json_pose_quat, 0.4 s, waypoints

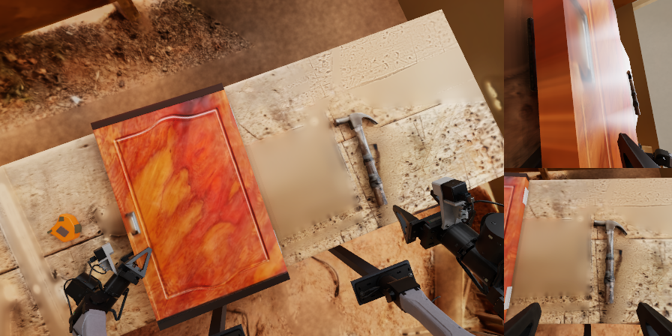R 312 -305 327, 60 1 -80, 1 -100 0, 92. L 380 392 37, 53 -77 -35, -11 -47 87, 59. Camera 490 54 917, 2 -7 -100, -33 -94 6
{"right": {"position": [0.312, -0.305, 0.327], "rotation": [0.002, -0.948, -0.005, -0.317], "gripper": 0.092}, "left": {"position": [0.380, 0.392, 0.037], "rotation": [0.504, 0.816, 0.095, 0.265], "gripper": 0.059}}

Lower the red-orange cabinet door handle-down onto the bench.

{"right": {"rotation": [0.000, -0.949, -0.005, -0.315]}, "left": {"position": [0.384, 0.433, 0.037], "rotation": [0.515, 0.818, 0.146, 0.213], "gripper": 0.060}}
